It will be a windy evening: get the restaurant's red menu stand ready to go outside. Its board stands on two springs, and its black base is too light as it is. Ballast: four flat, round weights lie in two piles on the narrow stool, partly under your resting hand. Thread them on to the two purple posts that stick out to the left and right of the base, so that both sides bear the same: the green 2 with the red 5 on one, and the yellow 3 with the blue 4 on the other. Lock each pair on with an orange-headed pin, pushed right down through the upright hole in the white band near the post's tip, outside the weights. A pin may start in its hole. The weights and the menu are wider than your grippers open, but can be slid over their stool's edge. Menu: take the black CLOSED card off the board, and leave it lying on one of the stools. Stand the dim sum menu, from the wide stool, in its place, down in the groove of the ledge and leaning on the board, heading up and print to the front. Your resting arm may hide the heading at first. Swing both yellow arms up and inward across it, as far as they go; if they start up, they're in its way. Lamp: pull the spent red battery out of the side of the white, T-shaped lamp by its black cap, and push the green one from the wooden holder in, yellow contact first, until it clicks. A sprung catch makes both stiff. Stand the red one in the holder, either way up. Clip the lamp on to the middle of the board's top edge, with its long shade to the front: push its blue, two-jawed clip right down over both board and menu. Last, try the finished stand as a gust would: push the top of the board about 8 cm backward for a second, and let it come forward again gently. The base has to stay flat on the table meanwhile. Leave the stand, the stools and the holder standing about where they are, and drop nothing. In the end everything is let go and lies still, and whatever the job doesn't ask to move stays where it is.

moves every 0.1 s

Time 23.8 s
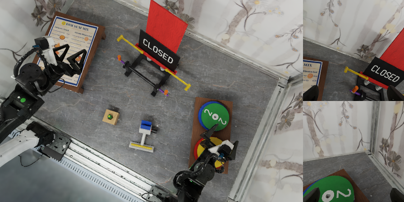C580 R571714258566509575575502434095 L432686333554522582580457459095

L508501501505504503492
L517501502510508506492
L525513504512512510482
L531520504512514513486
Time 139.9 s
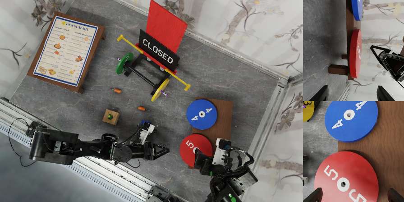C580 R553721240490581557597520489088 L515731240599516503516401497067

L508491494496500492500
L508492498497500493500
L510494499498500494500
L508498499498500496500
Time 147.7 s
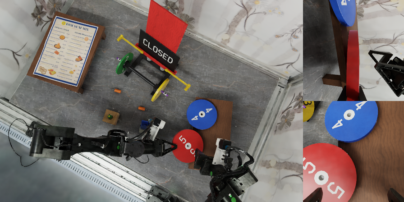C580 R553721240490581557597520489088 L522727245597524501524404486013

L470486529515502505490
L479488521512501503490
L481486522513500503490
L481483523514501503490
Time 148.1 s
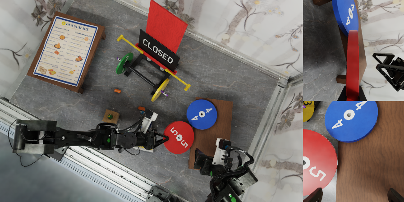C580 R553721240490581557597520489088 L513725253595532503532409475013

L476479529516500503490
L485474523512500498490
L491461523513500494490
L492454522514501493490
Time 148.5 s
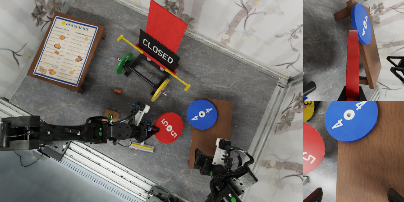C580 R553721240490581557597520489088 L505726262590542508542416465013

L488451527516501494490
L493456522512500492490
L493459524513500493490
L490464524514501496490
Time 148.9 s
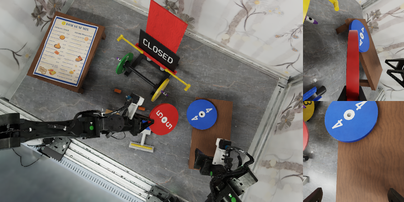C580 R553721240490581557597520489088 L500718269590542512543421457013

L484463528516500498490
L491464522513500495490
L490464523514500495490
L488467524514501497490
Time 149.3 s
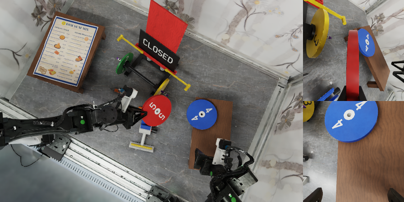C580 R553721240490581557597520489088 L492714278587546517548430447013

L483467529516500499490
L479465534517499500490
L479465534517499501490
L479467533516500502490
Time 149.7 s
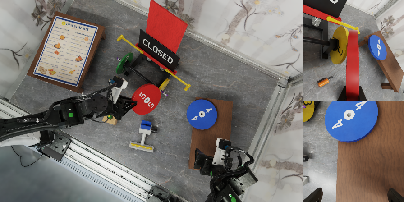C580 R553721240490581557597520489088 L483711287583550525554440442013

L480468533516500503490
L480467534515499503490
L477468539516497504490
L490468527513499500490
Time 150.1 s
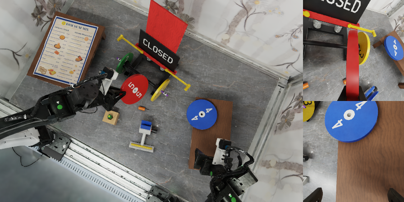C580 R553721240490581557597520489088 L471710298575559532563454438013

L492463525513500499490
L491460527513499499490
L485458533514498500490
L491460529513498498490
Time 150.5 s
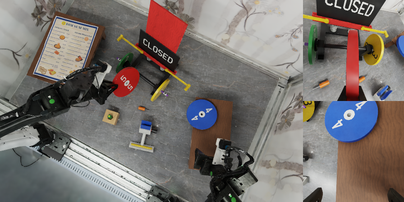C580 R553721240490581557597520489088 L464709304569563536567462436013

L490461529513498499490
L488464529513499501490
L483463534513498503490
L489465529512498500490
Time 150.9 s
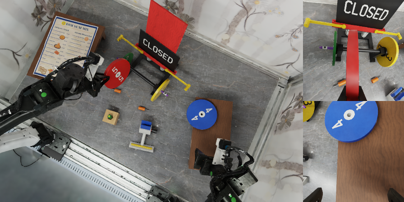C580 R553721240490581557597520489088 L456706311563566541572471437013

L489467530513498501490
L488472532513498503490
L484473537512498505490
L484483542512497506490
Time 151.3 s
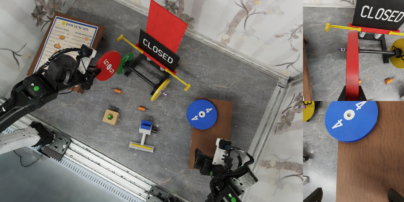C580 R553721240490581557597520489088 L448704318555569546576480438013

L488495543511498508490
L494504538509499509490
L501514534506500508490
L506518532506500506490
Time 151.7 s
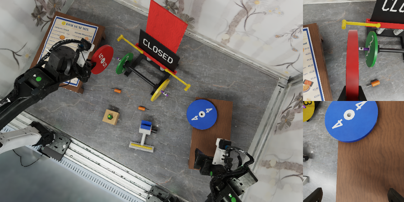C580 R553721240490581557597520489088 L441710327544575549580492440013

L509519532506500504490
L516521531506500502490
L520521530506500500490
L523518527506501499490
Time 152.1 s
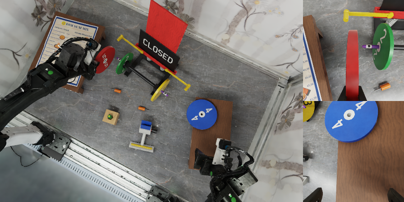C580 R553721240490581557597520489088 L442719331539580546580496440013

L523514524507501498490
L521507522507500497490
L520504521508500496490
L520502519507500496490
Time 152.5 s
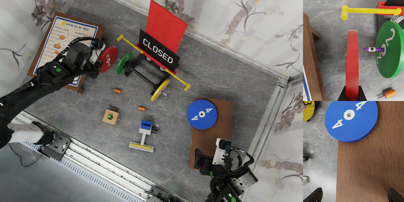C580 R553721240490581557597520489088 L444726334538581545579497439013

L519502518507500496490
L518502517507500496490
L518501517506499497490
L517501517506499497490
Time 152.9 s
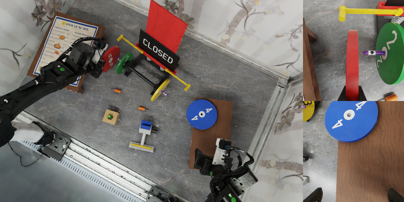C580 R553721240490581557597520489088 L446729335538581545579498439013

L517502517506499497490
L516497517507499496490
L516493517507499495490
L515492515507499495490
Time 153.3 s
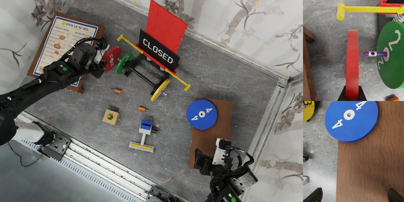C580 R553721240490581557597520489088 L447730336537581545579498439013

L514493514506499496490
L514493514506499496490
L513493514506499496490
L512492513506499496490
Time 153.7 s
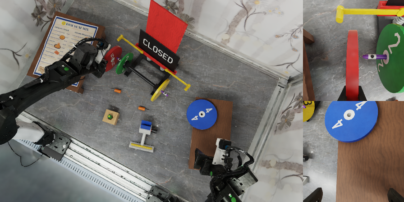C580 R553721240490581557597520489088 L448731337538580547579499439013

L510492511505499496490
L507491509504499497490
L505492506503500498490
L503492504
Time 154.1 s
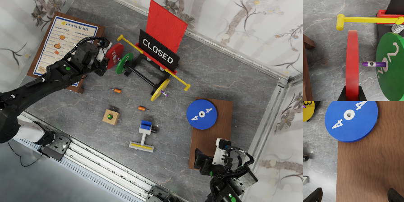C580 R553721240490581557597520489088 L450730339539578549579499439013

L502495502
L500498500
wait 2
L501499498
L502499497
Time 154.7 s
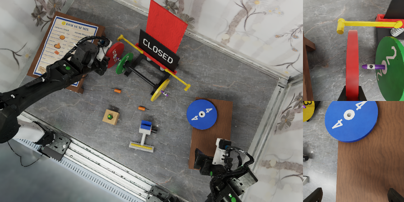C580 R553721240490581557597520489088 L451729340540577550579499439013

L504498496
L505498496500501501490
L503498497
L500499498
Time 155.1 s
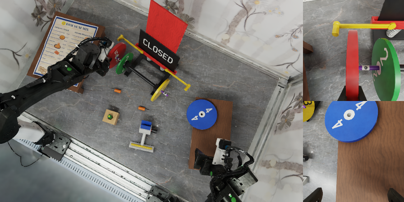C580 R553721240490581557597520489088 L453728339541576550578499438013

L497501499
L496502499
L496502499
L497502499
L498502497
L500502496
L502501496
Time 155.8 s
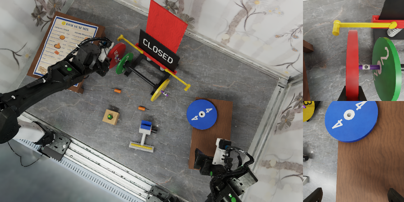C580 R553721240490581557597520489088 L452728339540577550579500438013

L503501495
L504500495
L505500495
L506500494
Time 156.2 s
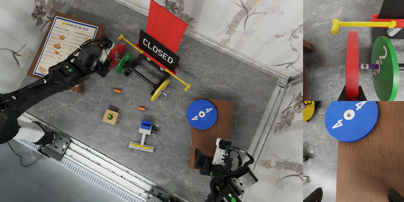C580 R553721240490581557597520489088 L453728338539577551579500439013

L507500494
L506499495
L506499496
L505499496
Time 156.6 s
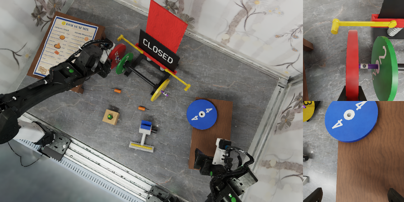C580 R553721240490581557597520489088 L453728338538577551580501440013

L505499496
L505499496
L506499496
L505499497
L505499497
L504499498
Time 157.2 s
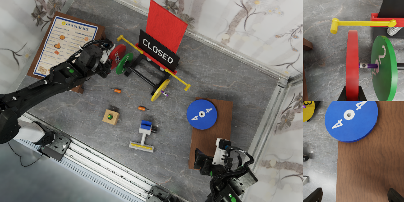C580 R553721240490581557597520489088 L453728337537578551580501440013

L504499499
L504499499
L507499496
L510500494500500498490
L513500491
L514499491500501499490
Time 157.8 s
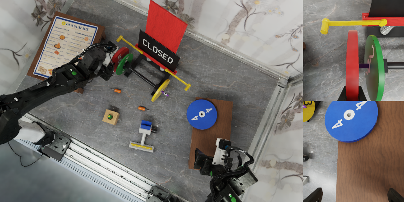C580 R553721240490581557597520489088 L457729333540578549578499437013

L506499497
L499499504
L494499507502496501490
L494499508502496501490
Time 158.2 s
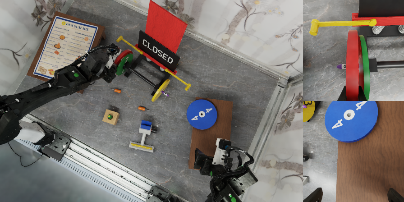C580 R553721240490581557597520489088 L460729331542578547577498436013

L493499508502496501490
L493499508502497501490
L493499509502497501514
L493499508502497501500
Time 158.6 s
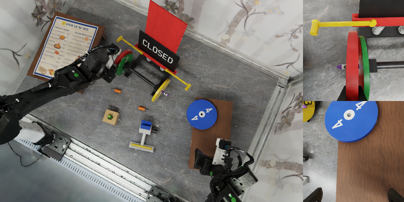C580 R553721240490581557597520489088 L460729332542578547577497436014

L493500507502497501506
L486515497497498505495
L477531487492498511500
L472537484489498514500
